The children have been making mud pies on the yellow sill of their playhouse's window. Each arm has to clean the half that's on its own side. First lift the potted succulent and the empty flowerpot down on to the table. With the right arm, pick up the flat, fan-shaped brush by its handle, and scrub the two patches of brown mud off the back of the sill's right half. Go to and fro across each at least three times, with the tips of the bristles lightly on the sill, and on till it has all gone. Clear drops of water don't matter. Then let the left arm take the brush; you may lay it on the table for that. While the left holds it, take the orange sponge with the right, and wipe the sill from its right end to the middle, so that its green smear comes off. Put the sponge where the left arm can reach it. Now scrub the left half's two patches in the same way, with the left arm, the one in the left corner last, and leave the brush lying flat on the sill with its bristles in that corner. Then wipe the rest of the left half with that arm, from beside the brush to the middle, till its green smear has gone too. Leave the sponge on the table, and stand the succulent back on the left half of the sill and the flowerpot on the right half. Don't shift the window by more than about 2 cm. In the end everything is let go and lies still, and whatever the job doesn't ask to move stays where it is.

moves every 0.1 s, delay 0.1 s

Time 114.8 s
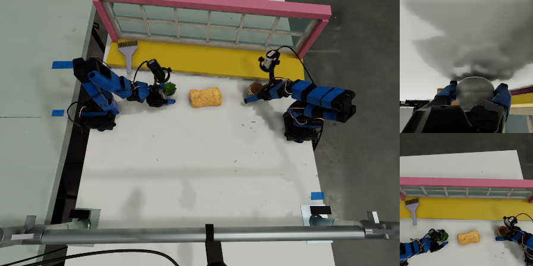C570 R555660346465583544578500562065 L479662340570569521527503404054

R499500500500499500460 L502499500501500499460
R499500500500499500460 L502499500501501499460
R499500500500500500460 L502499500500500499460
R499492500 L501491500
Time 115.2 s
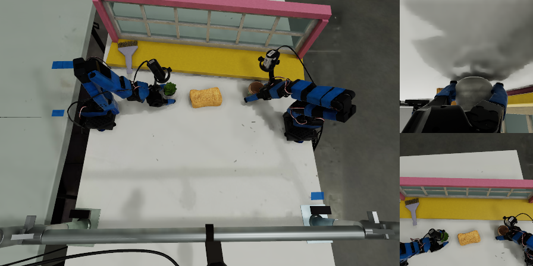C570 R555660346465583544578500562063 L479662340570568521527503404052

R499483500501499501490 L500484500
R498478502502500502490 L502478500
R496475504504500503490 L502477500501500497490
R497484503503500503490 L502486500501500497490
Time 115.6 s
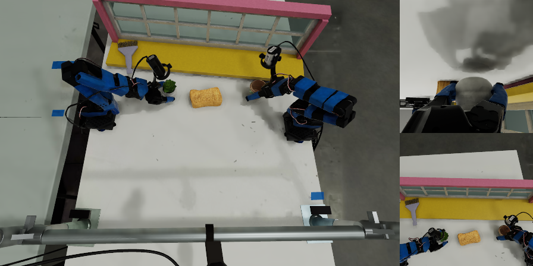C570 R555655345466584542578500563063 L479657340568570521527503404052

R497492502503500503490 L502494500
R498496501 L502498500
R498496501 L502498500
R499497501 L502497500
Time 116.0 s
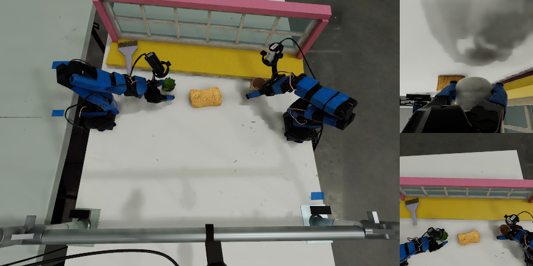C570 R555653346465583544578500563063 L479656340569569521527503404052

R498496501 L502497500
R499497501 L502498500
L501498500
R499498501 L501498500
